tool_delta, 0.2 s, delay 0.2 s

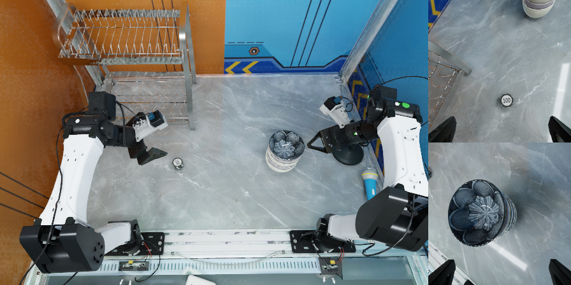R 324 660 399, -47 84 28, 82 30 48, 94. L -175 637 391, 62 71 33, 35 13 -93, 94. Camera 862, -1 86 51, 100 1 0

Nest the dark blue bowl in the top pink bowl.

done
